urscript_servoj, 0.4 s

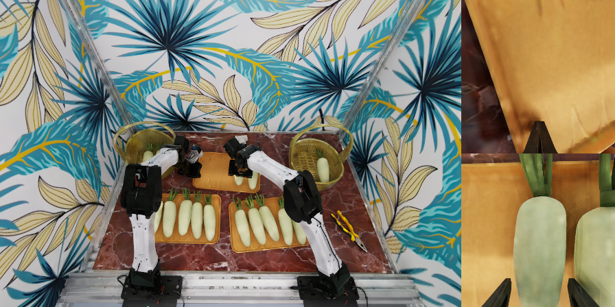R joints 37 137 118 -54 11 41, 451 -8 44, 34 3 -94, -9 -99 -6, 58. L joints -7 125 92 -44 22 8, 450 184 17, 15 -40 -90, -33 -88 34, 0. Camera -100 37 889, 62 0 -79, 0 -100 1
servoj([0.6375, 2.3826, 2.0631, -0.9350, 0.1962, 0.7082]) # right
rq_move(95) # right
servoj([-0.1176, 2.1841, 1.6016, -0.7671, 0.3921, 0.1479]) # left
rq_move(255) # left

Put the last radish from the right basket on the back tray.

servoj([0.5867, 2.1125, 1.8694, -0.9148, 0.2301, 0.6200]) # right
rq_move(86) # right
servoj([-0.1166, 2.2148, 1.5668, -0.7736, 0.3646, 0.1445]) # left
